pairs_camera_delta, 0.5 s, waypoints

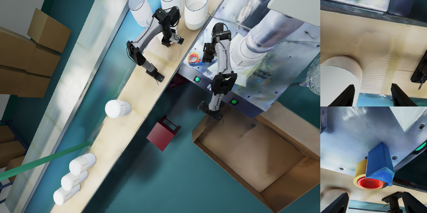R 335 -384 791, -6 -8 100, -12 99 7, 81. L 78 -489 799, 27 -1 96, -41 90 13, 57. Camera 969, -28 2 -96

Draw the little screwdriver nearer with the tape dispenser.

R: position x=+0 y=+6 z=+0 rotation rx=-1.2 ry=-0.1 rz=+0.1 grip=-1 | L: position x=+0 y=+0 z=+1 rotation rx=-0.1 ry=-0.1 rz=+0.0 grip=+1
